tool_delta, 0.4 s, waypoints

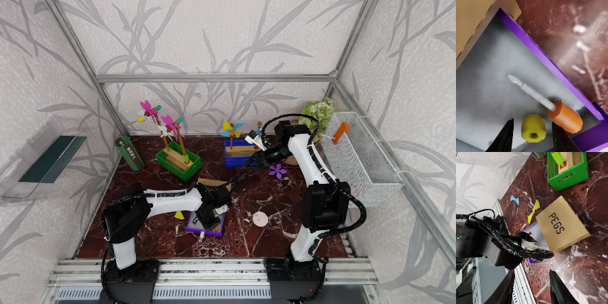R 75 610 443, -81 58 -5, 42 65 64, 37. L -85 848 308, 0 100 0, 59 0 -81, 38. Camera 878, 0 76 65, 100 0 0

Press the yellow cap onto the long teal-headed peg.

R500500500500500500501 L501500500500499500462
